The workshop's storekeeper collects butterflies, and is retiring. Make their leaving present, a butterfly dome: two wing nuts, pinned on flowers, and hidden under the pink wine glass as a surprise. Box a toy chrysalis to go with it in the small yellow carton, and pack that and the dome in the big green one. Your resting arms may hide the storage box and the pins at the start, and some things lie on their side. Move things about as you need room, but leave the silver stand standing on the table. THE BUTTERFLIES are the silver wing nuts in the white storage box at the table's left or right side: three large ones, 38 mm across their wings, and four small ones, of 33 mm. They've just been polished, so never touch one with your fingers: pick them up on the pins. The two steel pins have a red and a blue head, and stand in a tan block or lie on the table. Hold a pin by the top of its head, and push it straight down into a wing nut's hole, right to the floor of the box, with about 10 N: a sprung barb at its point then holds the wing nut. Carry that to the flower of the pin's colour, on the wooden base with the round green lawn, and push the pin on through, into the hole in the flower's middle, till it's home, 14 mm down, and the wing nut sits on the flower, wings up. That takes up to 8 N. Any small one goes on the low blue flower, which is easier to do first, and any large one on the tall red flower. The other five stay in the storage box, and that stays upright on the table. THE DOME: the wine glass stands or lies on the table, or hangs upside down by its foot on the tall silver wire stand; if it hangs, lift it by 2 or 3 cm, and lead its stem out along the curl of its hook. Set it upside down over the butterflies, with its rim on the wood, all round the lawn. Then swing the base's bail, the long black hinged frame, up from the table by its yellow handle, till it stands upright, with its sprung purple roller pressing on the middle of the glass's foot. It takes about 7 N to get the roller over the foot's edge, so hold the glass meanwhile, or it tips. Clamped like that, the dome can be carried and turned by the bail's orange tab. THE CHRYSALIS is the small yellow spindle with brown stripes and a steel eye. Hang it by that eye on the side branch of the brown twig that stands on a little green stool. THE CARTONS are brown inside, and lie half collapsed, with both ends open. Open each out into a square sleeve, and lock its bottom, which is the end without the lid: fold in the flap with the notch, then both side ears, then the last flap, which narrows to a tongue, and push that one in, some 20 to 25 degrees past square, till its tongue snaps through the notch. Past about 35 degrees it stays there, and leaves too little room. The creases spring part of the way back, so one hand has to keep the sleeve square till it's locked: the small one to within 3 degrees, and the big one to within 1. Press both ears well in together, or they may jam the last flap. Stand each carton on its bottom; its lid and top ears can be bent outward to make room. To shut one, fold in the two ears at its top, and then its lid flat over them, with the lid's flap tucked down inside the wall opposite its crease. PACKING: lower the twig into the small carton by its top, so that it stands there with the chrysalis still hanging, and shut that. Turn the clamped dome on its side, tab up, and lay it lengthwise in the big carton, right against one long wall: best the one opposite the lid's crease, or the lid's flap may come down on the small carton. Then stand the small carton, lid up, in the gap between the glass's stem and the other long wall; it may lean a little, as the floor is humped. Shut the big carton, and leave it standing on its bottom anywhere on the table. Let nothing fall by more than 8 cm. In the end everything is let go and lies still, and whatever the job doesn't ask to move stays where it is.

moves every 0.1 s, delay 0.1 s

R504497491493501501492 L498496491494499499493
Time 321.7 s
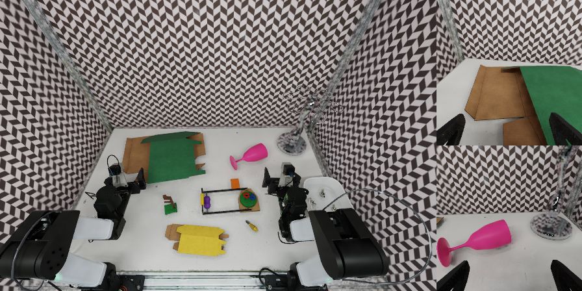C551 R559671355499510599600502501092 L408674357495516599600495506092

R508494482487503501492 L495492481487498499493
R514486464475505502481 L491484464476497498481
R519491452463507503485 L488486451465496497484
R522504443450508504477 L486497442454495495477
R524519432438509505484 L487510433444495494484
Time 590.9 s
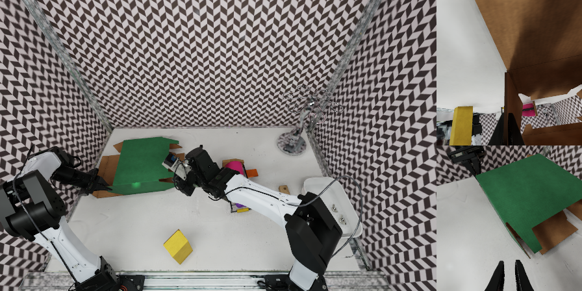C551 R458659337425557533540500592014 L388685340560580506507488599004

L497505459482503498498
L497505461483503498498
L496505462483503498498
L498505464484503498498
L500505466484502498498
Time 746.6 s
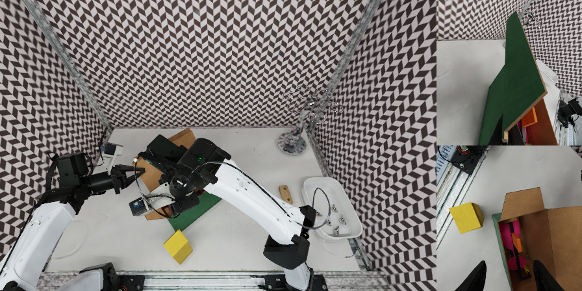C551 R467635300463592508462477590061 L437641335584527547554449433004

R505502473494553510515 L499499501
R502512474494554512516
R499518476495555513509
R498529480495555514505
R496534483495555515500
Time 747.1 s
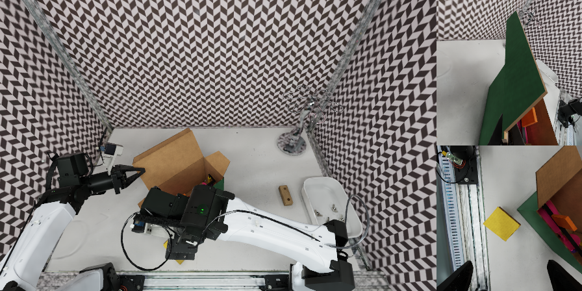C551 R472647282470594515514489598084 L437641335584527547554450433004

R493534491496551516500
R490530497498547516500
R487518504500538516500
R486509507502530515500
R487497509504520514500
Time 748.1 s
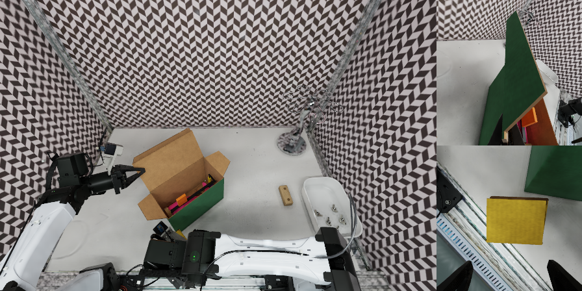C551 R473666276474594521565501576084 L437641335584527547554450433004

R494487509507504507500
R495487509507504506500
R495487509507503506500
R495487509507503506500
R496487509507503506500
R495487509507503506500
R496487509507503506500
R496487509507503506500
R496487509507503506500
R495487509507503506500
R495487509507503505500
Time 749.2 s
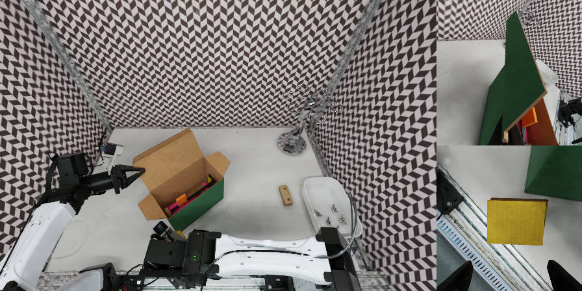C551 R472665276472593522565501576084 L437641335584527547554450432004

R496489508506503505500
R496491507505503504500
R496491507505503504500
R497491507505502504500
R497491507505502504500
R497491507505502504500
R497491507505502504500
R497492506505502503500
R497493506505502503500
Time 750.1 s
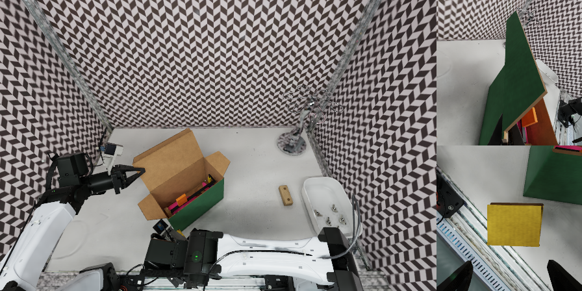C551 R472664278470592525566501575084 L437641335584527547554450432004

R498495504503502502500
R498497502502501501500
R499497502
R498497502
R493504508502502501500
R488510514502503502500
R488511515502503501500
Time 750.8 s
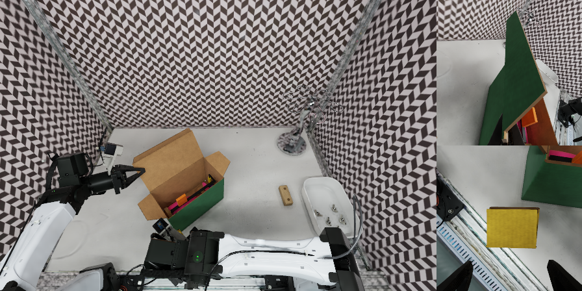C551 R470663278468591527567501575084 L437641335584527547554450432004

R487516515502503500500
R488519514
R488519512
R491516511
R491514509
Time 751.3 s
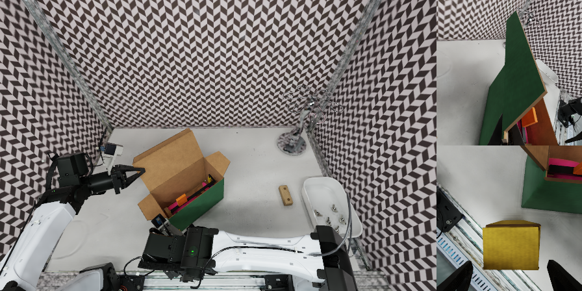C551 R467667282468590528569502572084 L437641335584527547554450432004

R492514508
R492515508
R492516509501499497500
R493516509501499497500
R494514508
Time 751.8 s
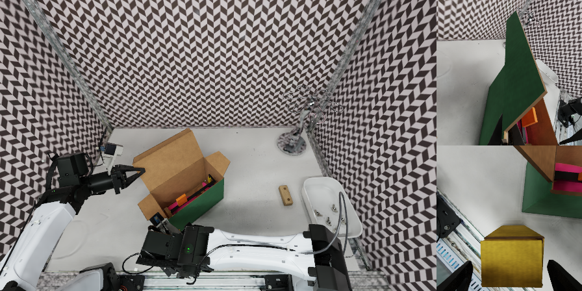C551 R465669284468590529569502572084 L437641335584527547554450432004

R495511505
R496510504
R497509503
R497509503
R497510503
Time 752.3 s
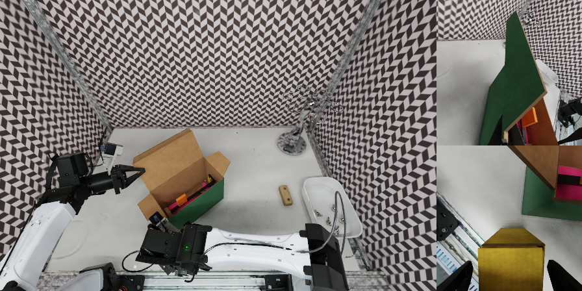C551 R464669285468590529569501573084 L437641335584527547554450432004

R497510503
R498509503
R498509503
R498509503
R498509503
R498509503
R498508502
R498505501
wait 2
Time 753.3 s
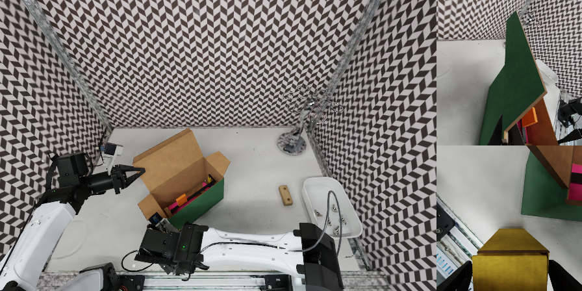C551 R464672285470591529568500573084 L437641335584527547554450432004

hold
hold
R499499501500500500495
R500499501500500500495
R500499501500500500490
R500499500500500501490
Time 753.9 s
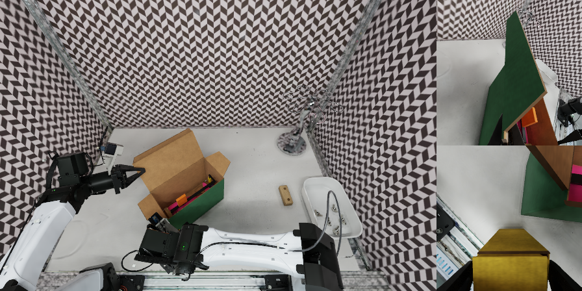C551 R464672285470591529568500573077 L438641335584527546553450432004

R500499500500500501490
R500499500500500500490
R501500500500500500490
R501500500500500500490
R501500500500500500490
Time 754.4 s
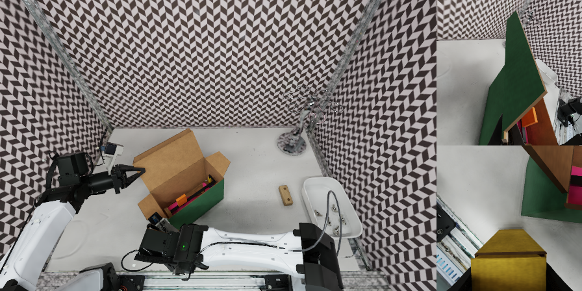C551 R464672286469591529568500573063 L438641335584527546553450432004

R501500500500500500490
R501500500500500500495
R501500500500500500495
R501500500500500500495
R501500500500500500505
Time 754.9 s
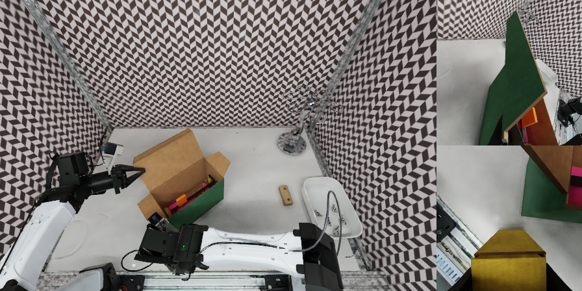C551 R464672286469591529568500573063 L437641335584527546554450432004

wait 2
R503481497 L495505503492498494498
R505463494 L490511507484497487498
R511447495 L488516511477497481498
R514437498501501502500 L487519513473498477498
R525439500501502502500 L489520512473499477498
R533441502501503501500 L490522511473500477498
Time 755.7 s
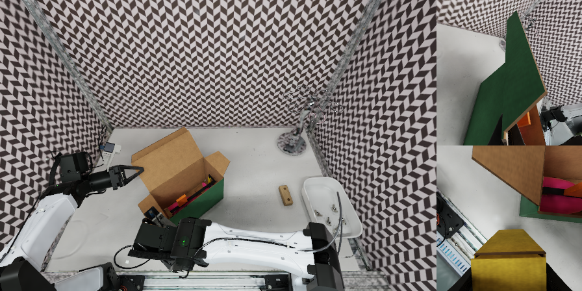C551 R465658285469590529568500573063 L434645339588521542541424450004

R536443507502503501500 L493516507482500484498
R536444510503503502500 L496510503489499490498
R536447517503503502500 L498505500496499496498
R536448520503502501500 L498505499498499498498
R534450525504502501500 L498504499
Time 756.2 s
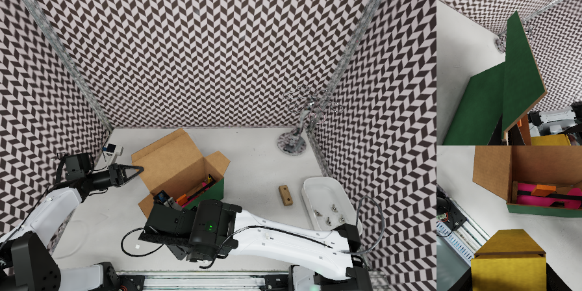C551 R476639290467589532571501570063 L433648341591516539531412464004

R532453526504501502500 L498504499
R530458528503500501500 L498504499
R528460530503500502500 L498504499
R522464534502499502500 L498504499
R515474536502498501500 L498504499
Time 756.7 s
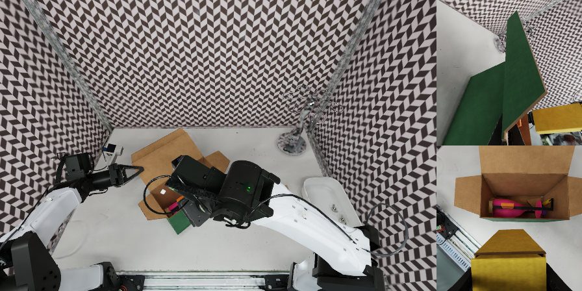C551 R485624303466586538575500566063 L433648341591516539531412464004

R505485540501498500500 L498504499
R498491541501498500500 L498504499
R489496541502498502500 L498503500
R482499540503498503500 L499502500
R475506534502498504500 L499502500
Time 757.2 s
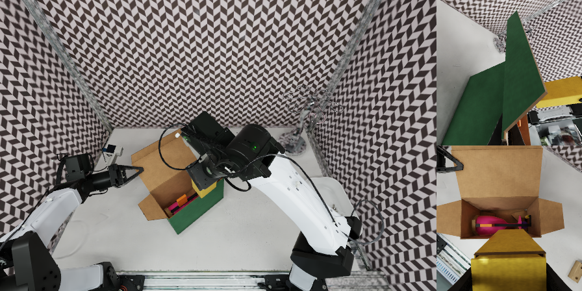C551 R488620322468585542577498563063 L433649341591515539530412464004

R468509531503498505500 L499502500
R471512523501498504500 L499502500
R476512517499498502500 L499502500
R481514513497499501500 L499502500
R484515512496499500500 L499502500
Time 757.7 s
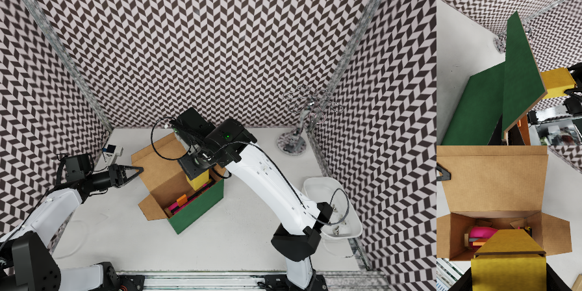C551 R479628334469586540577498564063 L432649341591515539530411465004

R487517510496499500500 L499502500
R487517510496499500500 L499502500
R486517511497499501500 L499502500
R484518513498499501500
R486510510
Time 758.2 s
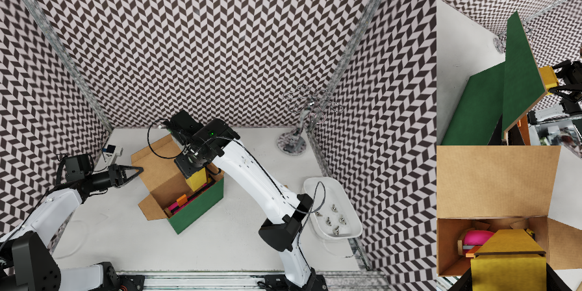C551 R476638338473590535577498564063 L432649341591515539530411465004

R489503506
R492496502501499504500
R493493501501499504500
R494494501501499503500
R495494500500499503500
